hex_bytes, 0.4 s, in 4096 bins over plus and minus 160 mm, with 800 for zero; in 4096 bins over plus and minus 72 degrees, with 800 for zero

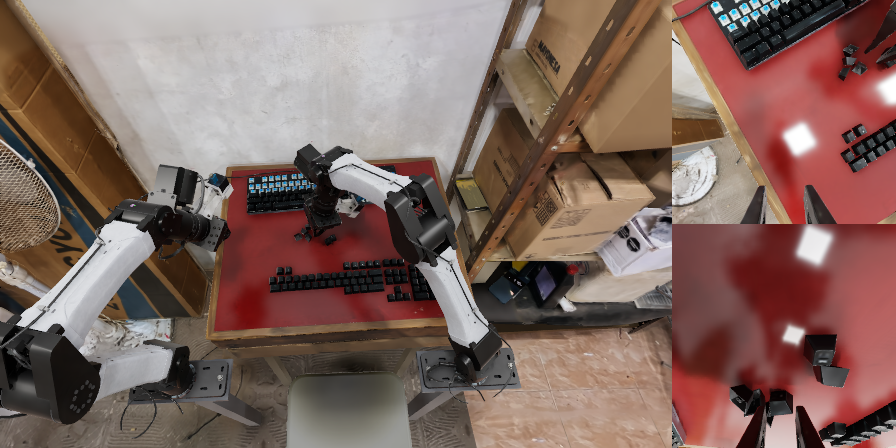R -63 818 513, -25 96 -9, 39 2 -92, 22. L -264 699 435, 21 87 44, 90 0 -43, 26. Camera 853, -1 84 54, 100 1 0

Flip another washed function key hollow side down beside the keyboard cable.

81A7FB85B7E98087FDC7C800800800800800800B9D
